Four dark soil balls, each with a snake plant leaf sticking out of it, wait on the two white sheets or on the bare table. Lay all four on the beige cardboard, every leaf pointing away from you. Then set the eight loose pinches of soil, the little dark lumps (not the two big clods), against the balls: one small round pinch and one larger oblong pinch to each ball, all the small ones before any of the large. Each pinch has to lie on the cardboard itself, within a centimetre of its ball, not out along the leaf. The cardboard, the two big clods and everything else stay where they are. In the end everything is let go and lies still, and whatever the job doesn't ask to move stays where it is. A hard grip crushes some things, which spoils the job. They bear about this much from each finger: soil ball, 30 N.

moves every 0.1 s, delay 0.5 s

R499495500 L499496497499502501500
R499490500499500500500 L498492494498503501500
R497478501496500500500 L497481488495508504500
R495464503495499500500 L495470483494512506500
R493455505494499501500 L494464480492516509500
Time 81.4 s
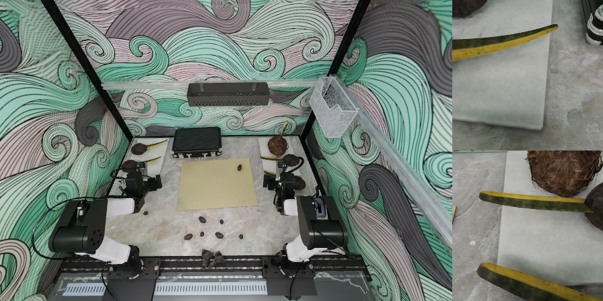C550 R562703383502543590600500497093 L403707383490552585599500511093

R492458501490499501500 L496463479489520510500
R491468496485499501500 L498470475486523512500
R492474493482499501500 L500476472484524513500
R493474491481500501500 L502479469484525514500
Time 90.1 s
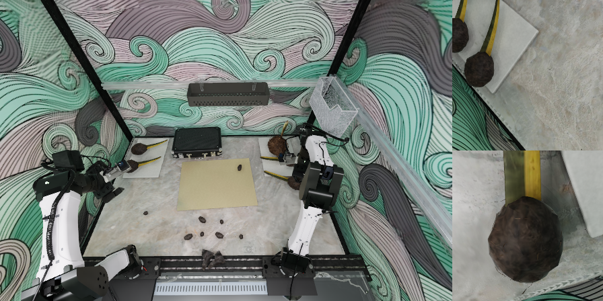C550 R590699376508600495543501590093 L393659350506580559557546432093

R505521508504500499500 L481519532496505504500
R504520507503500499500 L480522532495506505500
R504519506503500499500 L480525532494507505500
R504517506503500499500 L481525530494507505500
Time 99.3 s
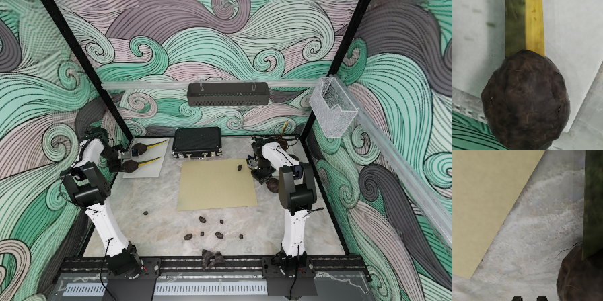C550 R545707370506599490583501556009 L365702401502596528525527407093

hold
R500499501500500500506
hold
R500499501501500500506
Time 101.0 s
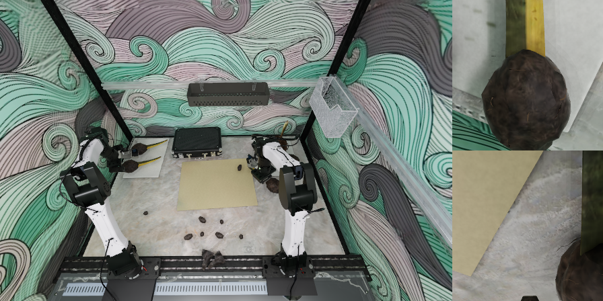C550 R545705370505599491583500556005 L365702401502596528525527407093

R513501502509489509530
R514502498509489510516
R511499501508492508500
R506503505508492507526
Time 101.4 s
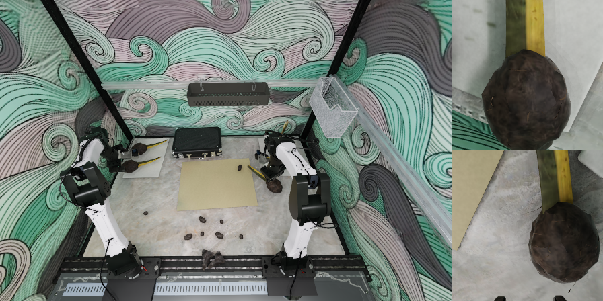C550 R556694367500600504583498555029 L365702401502596528525527407093

R502510505507492507526
R502514504505493507514
R503512504505495507500
R502508506505495506500
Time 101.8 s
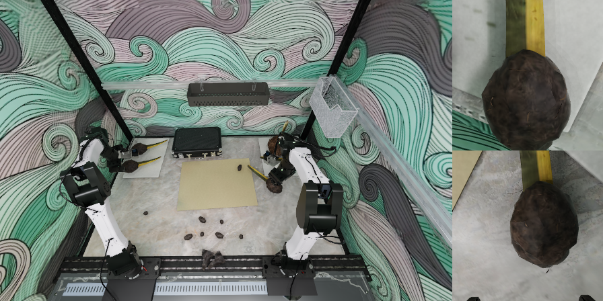C550 R563693366493599512580498560059 L365702401502596528525527407093

R498509506505495505507
R495510506503496504507
R494512505502497503500
R494509505502497503500
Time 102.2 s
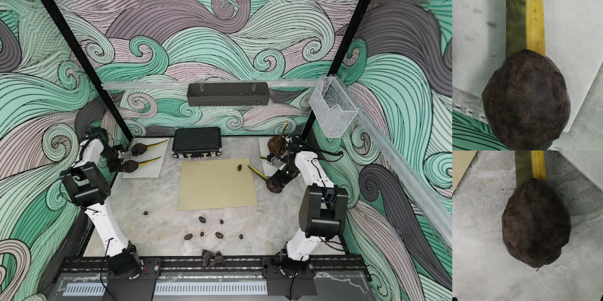C550 R565695366488598515578499563084 L365702401502596528525527407093

R495509504501498503500
R496507503501498503500
R495507502500498503500
R495507501500498503500
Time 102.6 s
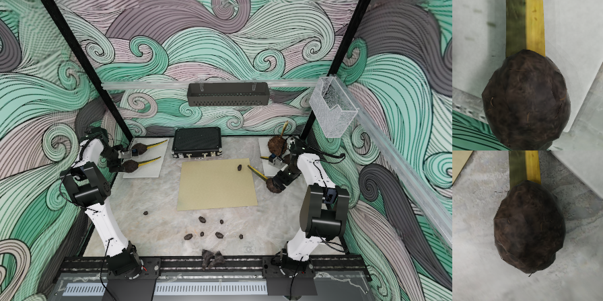C550 R565697367486597518576499565091 L365702401502596528525527407093

R495507501500498503500
R496506500500498503500
R497504501
R498503501
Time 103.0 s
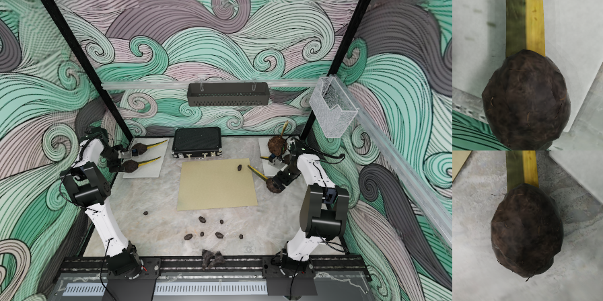C550 R565697368486597519576498565091 L365702401502596528525527407093

R499503500
R500503500
R500503499
R501503499
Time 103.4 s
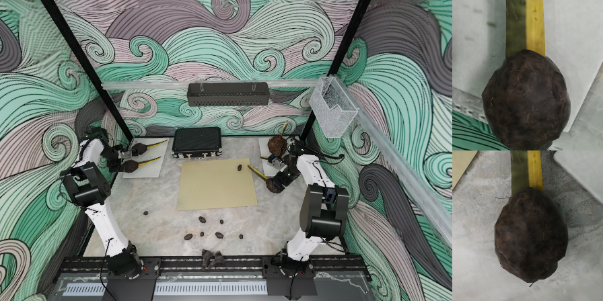C550 R564698368484597520575499566091 L365702401502596528525527407093

R501502499
hold
hold
hold
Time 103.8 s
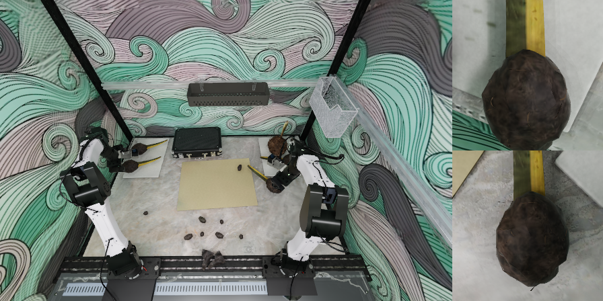C550 R564698368483596520575499566091 L365702401502596528525527407093

R500505502
R500509503
R499517506
R499523508499500499500
R498524510
R498523510
R497520510
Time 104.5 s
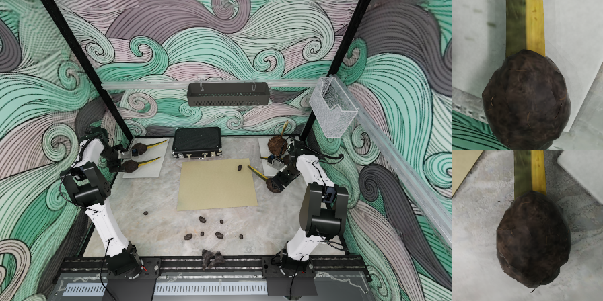C550 R564700368483597519575500566091 L365702401502596528525527407093

R497518509
R497516509
R497515509
R497513508
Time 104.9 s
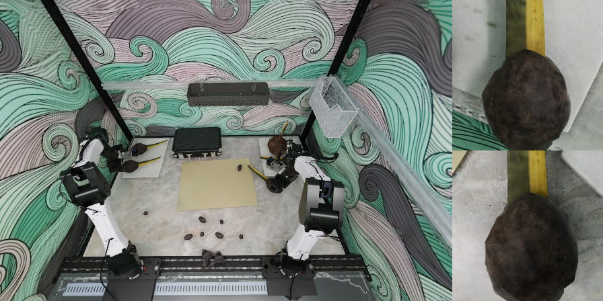C550 R564708369482597517575502567091 L365702401502596528525527407093

R498513507
R498511506
R499509506
R499506505
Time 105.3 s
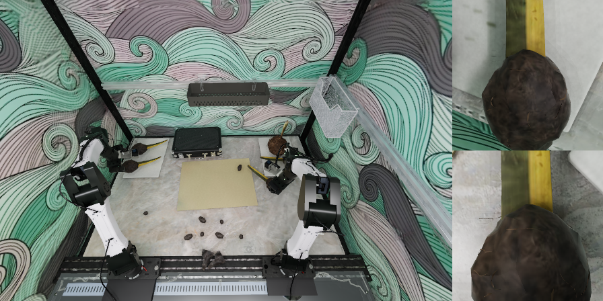C550 R563714371482597517574502567091 L365702401502596528525527407093

R499503503
R499501502500501499495
R499500501500501499495
R500500501500501499492
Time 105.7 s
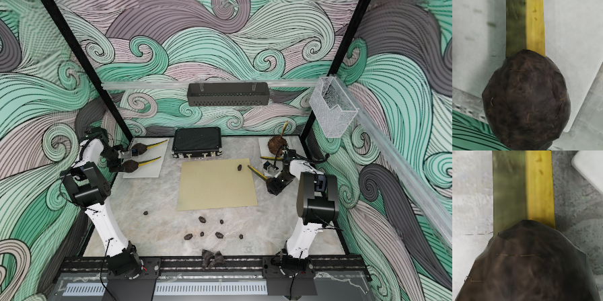C550 R562718372482597518574501567091 L365702401502596528525527407093

R500500501500501499492
R500500501500501499492
R500500500500501499492
R500500500500501499492
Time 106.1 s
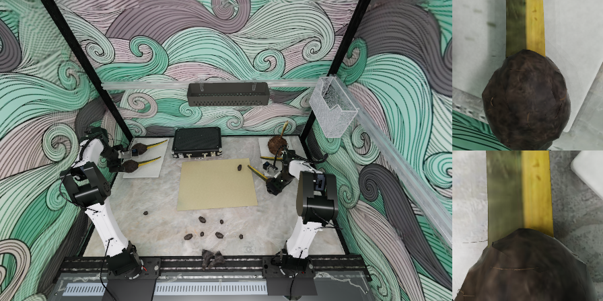C550 R562719372482597518574501567087 L365702401502596528525527407093

R501500500500501499492
R501500500500501500492
R501500500500500500492
R501500500500500499492
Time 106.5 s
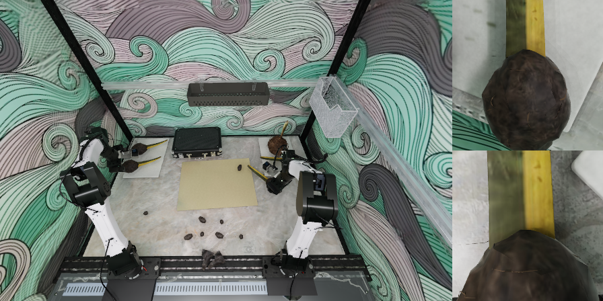C550 R562719372483597518574501567075 L365702401502596528525527407093

R501500500500500499492
R501494500500500500492
R501489500500500500495
R501476501500500499506
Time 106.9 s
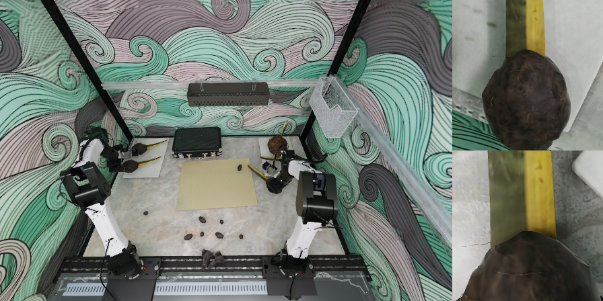C550 R562719372483597518575501567069 L365702401502596528525527407093

R500463501
R490454503502503500500
R479449507505506501500
R465454507506510501500
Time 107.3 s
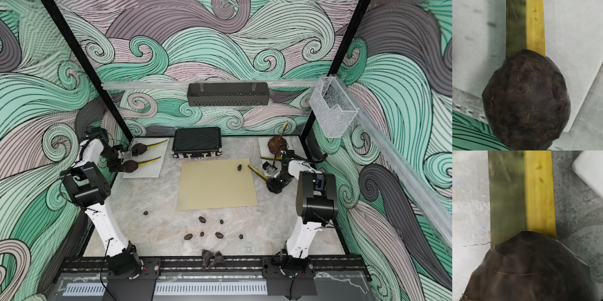C550 R562719372483597518575501566067 L365702402502596528525527407093

R457461506506513502500
R457469506506516502500
R458474508506519502500
R460476509506521502500
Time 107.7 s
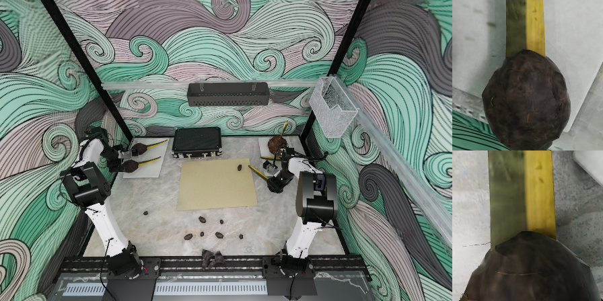C550 R560714371486598514576502565067 L365702402502596528525527407093

R461476510507521502500
R459475512508522502500
R458475514509523502500
R458475516509523503500
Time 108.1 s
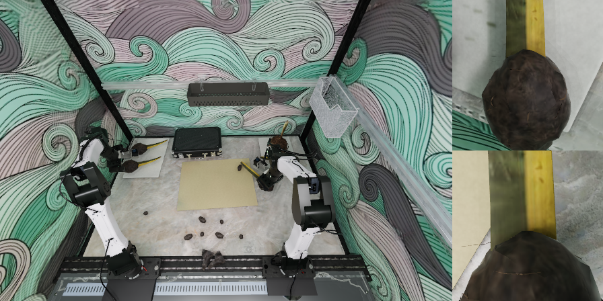C550 R546710370488598514582502557067 L365702402502596528525527407093

R458479515508523503500
R458483514506524502500
R460485513505523502500
R459487512505522502500
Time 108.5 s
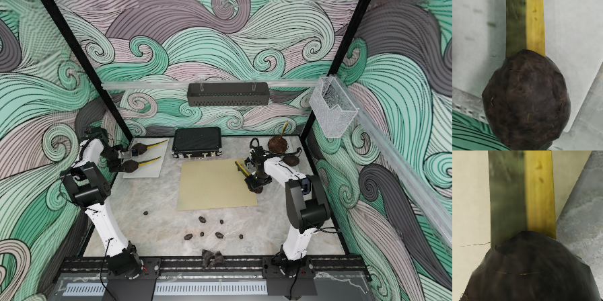C550 R532708368493598516591500542067 L365702402502596528525527407093

R462487511505520502500
R466487511505518502500
R473487510505515501500
R481491510506512501500
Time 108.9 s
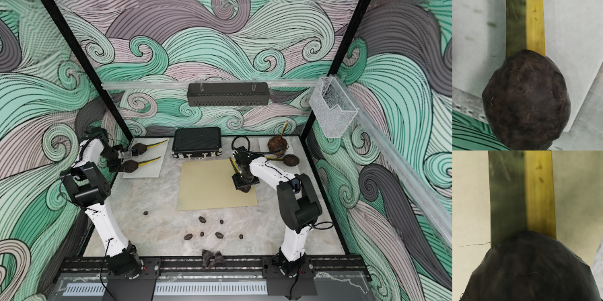C550 R518707369496598519597499525067 L365702402502596528525527407093

R488494510506510501500
R491496511505508501500
R491496513506506501500
R490494514506505502500
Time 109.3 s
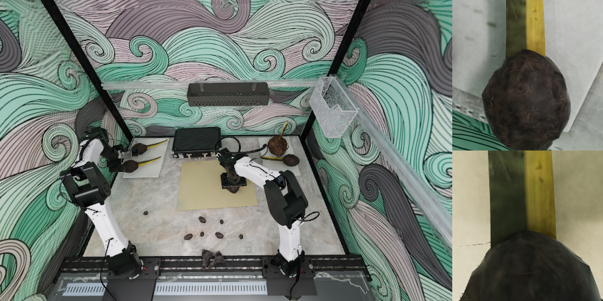C550 R506708369499598519600499510067 L365702402502596528525527407093

R490490515507503502500
R491489515508502502500
R493490515508501502500
R494492515507501502500
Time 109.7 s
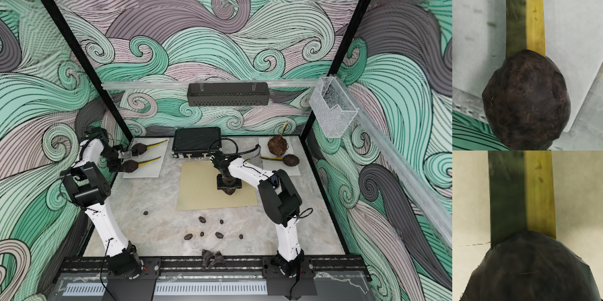C550 R504711368502598518600498502067 L365702402502596528525527407093

R495493513507500502500
R496493512506500501500
R497492510505500501500
R498492510505500501500
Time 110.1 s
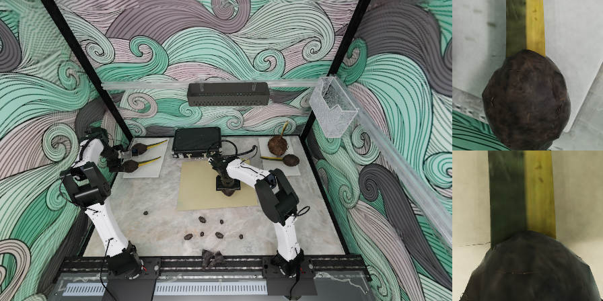C550 R502713368502598519600498499067 L365702402502596528525527407093

R498492509505500501500
R498492509505500501500
R498492508504500500500
R499492506503500500500
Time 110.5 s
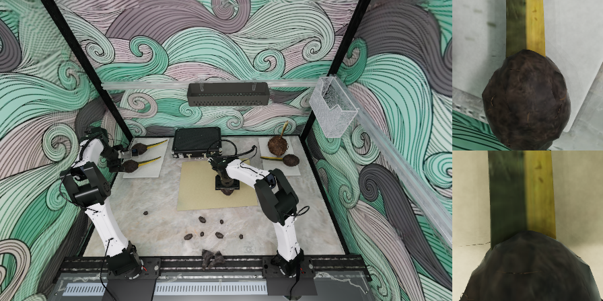C550 R502713369501598520600499499067 L365702402502596528525527407093

R499493505
R498493504
R498493504
R498494503
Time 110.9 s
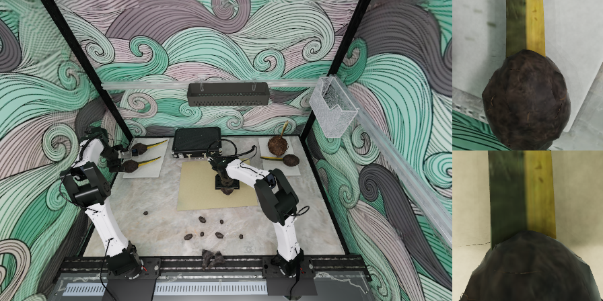C550 R501713370501598522600499499067 L365702402502596528525527407093

R499496502
R500498500
hold
hold
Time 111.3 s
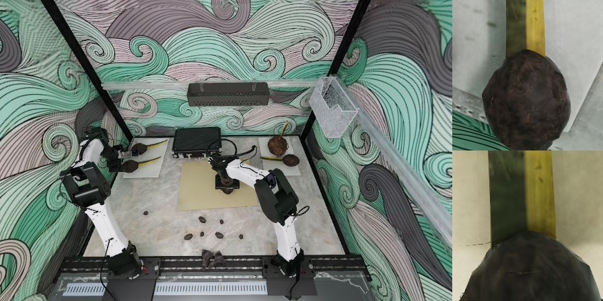C550 R501712371502597523600499498067 L365702402502596528525527407093

R500503500 L501504503498500500500
R500506500 L502507505496501499500
R500511499 L502516507494501499500
R500515499 L504532505490501497500
R501518499 L507545499488501497500
R502521497 L506547497489501497500
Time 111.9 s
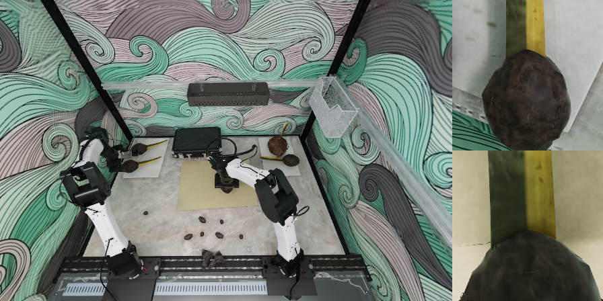C550 R501711371501597524600499498067 L365701402502596528524527407093

R502521496 L505540497492501498500
R502521496 L503536499494500499500
R502520496 L503536500495500499500
R503518496 L503539500495500499500
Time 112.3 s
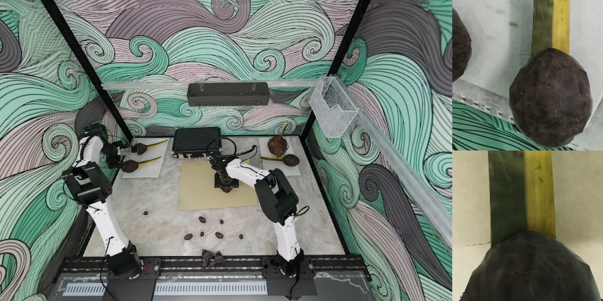C550 R500712372500597525600500498067 L364702406502596528524526407093

R503517496 L504539499494500499500
R503516495 L503537499495500499500
R503517495 L503532498495500499500
R503516495 L503528497495500499500
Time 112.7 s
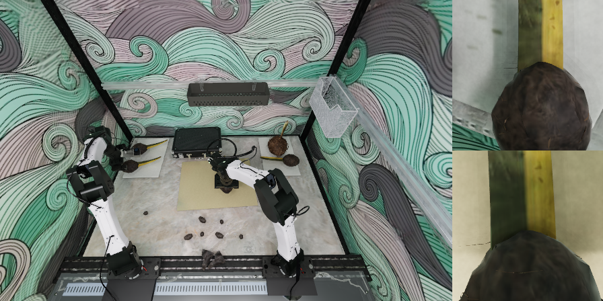C550 R500713372500597526600501498067 L365706406503597526523524406093

R503514495498500499525 L503526497495500499495
R502509497499500499525 L503526496495500499495
R500503499500500500515 L503526496495500499492
R501503497 L503525496495500499492
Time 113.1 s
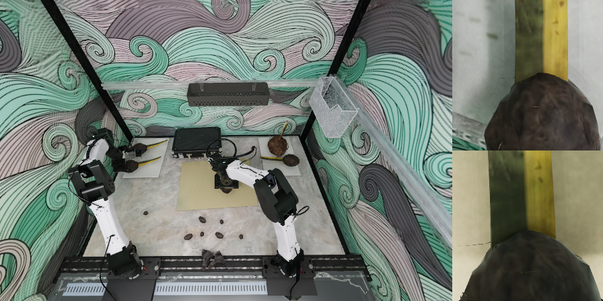C550 R500714372499596526600501498067 L365710407504597525523524406093

R502503495 L502523498495500500492
R502503495 L501518500497500500492
R502502496 L500507499499499501492
R501501497 L499496499500499501492
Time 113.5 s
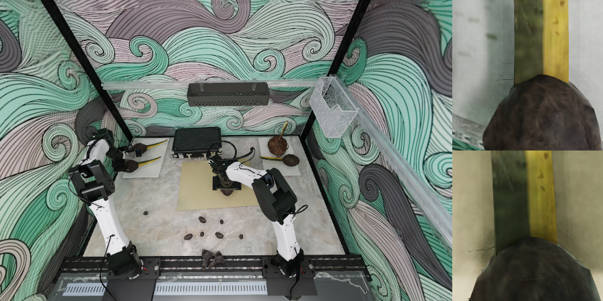C550 R501717372500596526600500498091 L365711406504597525523523406086

R501501497 L498491499501499501492
R501501497 L498490499501499501492
R500501498 L498490499501499501492
R500500498 L498490499501500501492
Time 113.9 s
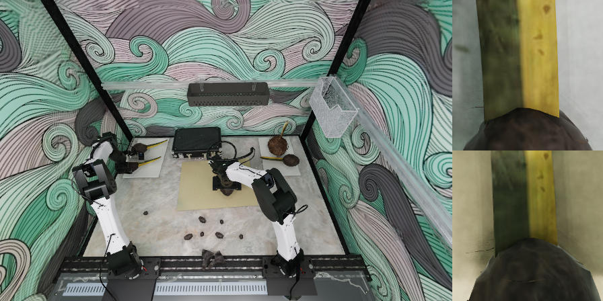C550 R501717372500597526600500498091 L366719406505598520523518404074

L498491499501500501492
L498491500501500501492
L498491500501500501495
L499491500501500501506
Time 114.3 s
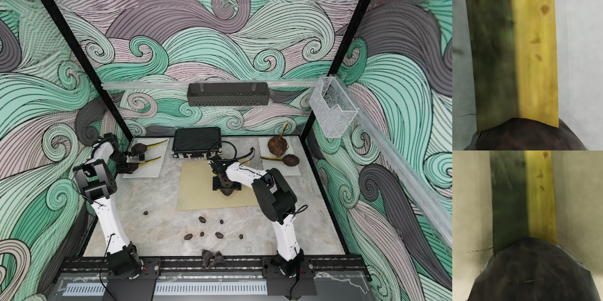C550 R501718372501597526600500498091 L366719406505598520524519405067

R499498499 L499491500
R499496499 L500492502
R499482495 L500492504
R499467492 L500493505503500499500
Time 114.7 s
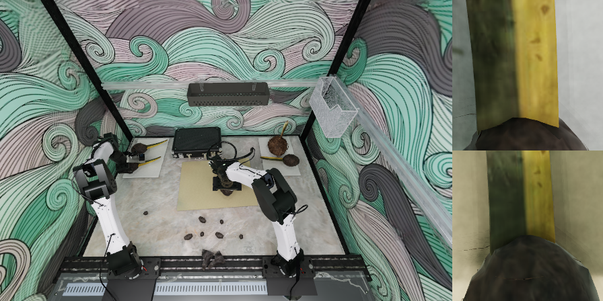C550 R501718372501597525600499498091 L366719406505598520524519405065

R499462493 L500494506503500499500
R500451497502498502500 L501495505
R504447499502496502500 L502496505
R516452503501492501500 L501497505
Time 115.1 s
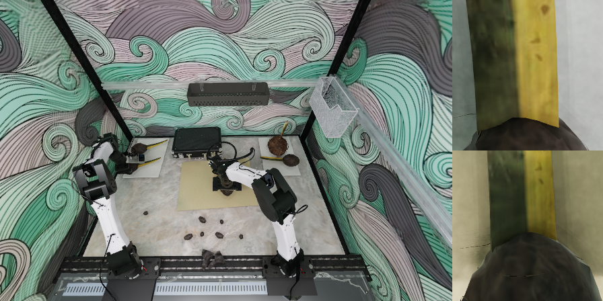C550 R501718371501597524600499499091 L366719404504598518524517404065

R528459507499489500500 L501497505
R538469513498486498500 L501496504
R542476517498483498500 L501496502
R541480518498480498500 L500488500
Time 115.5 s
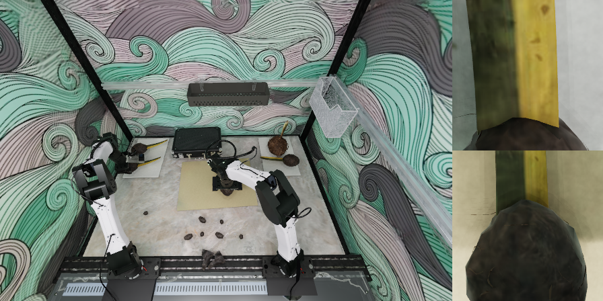C550 R501709368501597523600498501091 L366718405504598519524517404065

R538482518498477498500 L500479499
R536480519499476498500 L505469497500498500500
R536482520500475498500 L509465493499496500500
R537486519499474497500 L521472485497492499500
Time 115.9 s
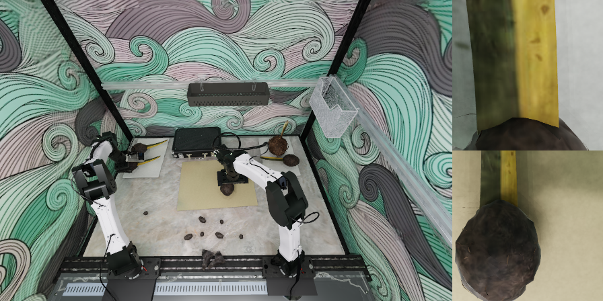C550 R511701371501598520599497510091 L366716406504598521524519405065

R539489519498474496500 L532480482497489499500
R539492520497473495500 L540493479496486499500
R539495520496473494500 L542505477495484500500
R539498518496473494500 L538512480496481501500
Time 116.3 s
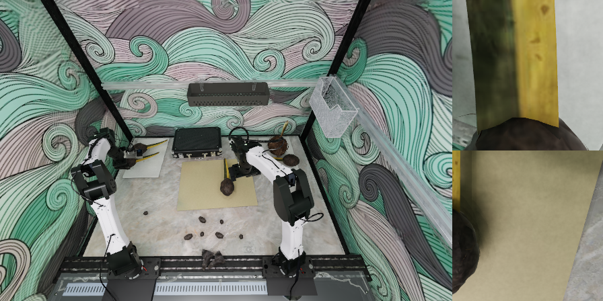C550 R524697376500599517596495529091 L366708407503597523525522406065

R539497516496472494500 L533515483497478502500
R540496516496473494500 L530513484498476502500
R540495518497473493500 L530510486500475503500
R541496518497473493500 L530509486500474503500
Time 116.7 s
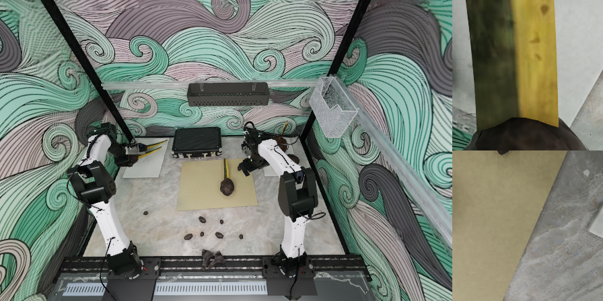C550 R537694383502599516587491549091 L378699401503597523534521408065

R542497517497473493500 L531510485500474503500
R543497516497474493500 L530511485499473503500
R544497516498475493500 L530512483499472503500
R544498516498476493500 L529512483499472504500
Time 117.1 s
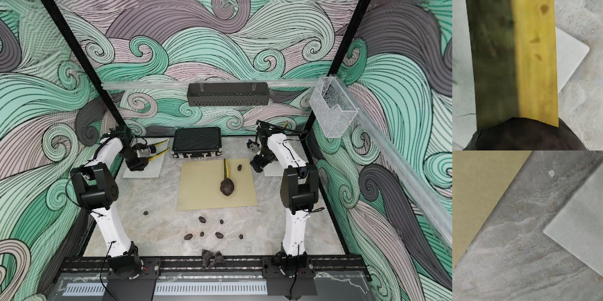C550 R549693389504599514572488568091 L392700395500598520551517416065

R543498516498476493500 L529512481499471504500
R543498517499477493500 L529511481499471504500
R543499516498478493500 L528512480498471504500
R543501515498480494500 L527512478497472505500
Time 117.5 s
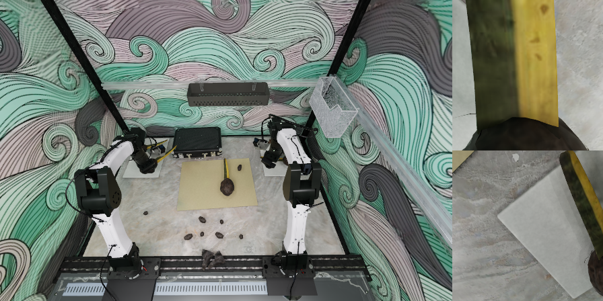C550 R562691395507599515554484583091 L405699391496598520568517428065

R543503515498481494500 L526513476496472505500
R537513512498483495500 L525513475496473506500
R531521511498485496500 L525512475496473506500
R520522507498489497500 L525513476496474507500
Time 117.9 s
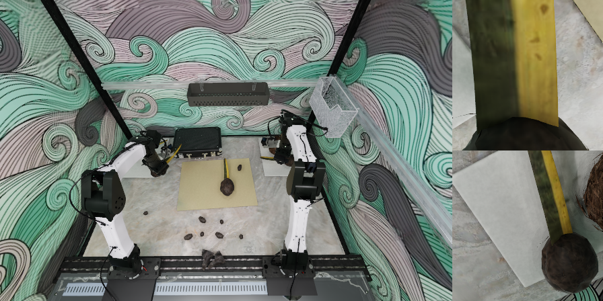C550 R575690401510598518535480591091 L420699386493598520582516446065

R512520508499492498500 L526513478497475507500
R507517506499495499500 L524514482497477508500
R506514505 L511516488497482509500
R505512503 L505523490496485510500
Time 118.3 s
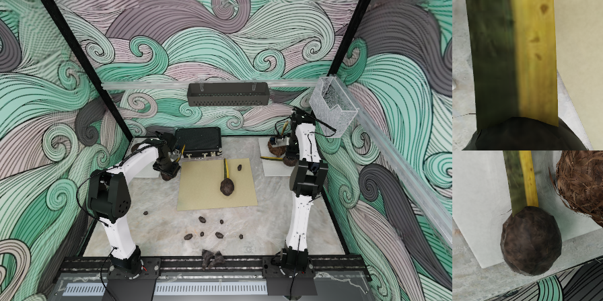C550 R587691406512597519520479596091 L433700380491598516593514465065

R505511502 L502528490495487510500
R504510501 L502529491495488510500
R504510501 L502527492496491510500
R504509501 L499527494496494510500
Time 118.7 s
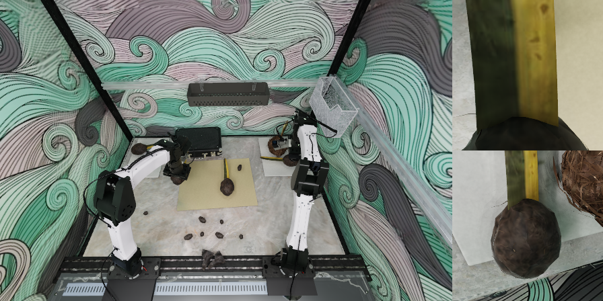C550 R589694408512597520514478597091 L446698374491598515598512483065

R504508501 L494527497497495510500
R504505500 L491529499497496510500
R503500500 L490531499496497510500
R502497501 L490532498496498511500
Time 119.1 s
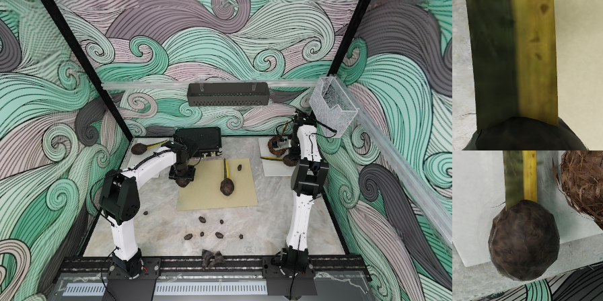C550 R589695408512597520513478597091 L450700372489599512599512494065

R500497501 L489532497496499511500
R499497501 L489531496496499511500
R499497501 L488531496496500511500
R499497500 L487530495496500511500
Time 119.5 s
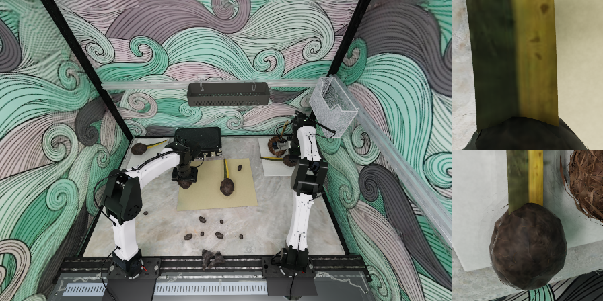C550 R590698408512598518513480597091 L452702371489599511599511498065

R499497500 L486529495495500511500
R499497500 L486528495495500511500
R499497500 L486527495495500511500
R499497500 L486527495495500511500
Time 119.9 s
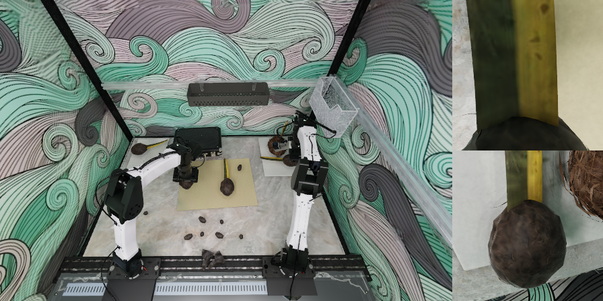C550 R590698408512598518513480597091 L452703372489599512599511499065

R499497500 L487524495496500510500
R499497500 L490515496498500508500
R500498500 L495504499500500504500
R500498500 L498498501
